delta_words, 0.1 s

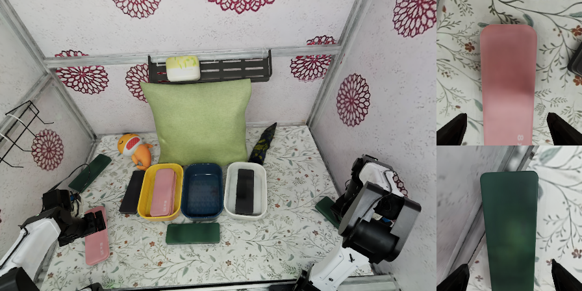R 449 763 317, 12 98 -16, -83 1 -56, 85. L -479 767 270, -12 96 26, 92 0 40, 86. Camera 832, -2 76 65, 100 3 0

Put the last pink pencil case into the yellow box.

R left 2 down 1 near 4 tipnear 1 tipleft 1 open 1 L up 2 away 1 tipaway 0 open 1
